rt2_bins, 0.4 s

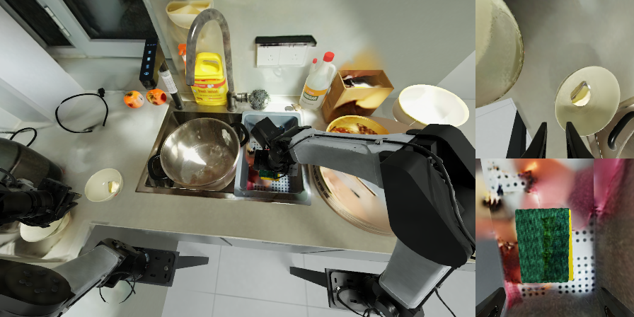R 340 -67 1, 28 -1 -96, -10 -99 -2, 93. L 143 506 103, 33 17 -93, 91 -32 27, 21. Camera 47 3 578, 48 9 -87, 10 -99 -5

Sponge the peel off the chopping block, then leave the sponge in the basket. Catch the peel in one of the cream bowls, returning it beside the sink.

0 115 114 180 143 108 126 1 129 129 166 128 128 129 197
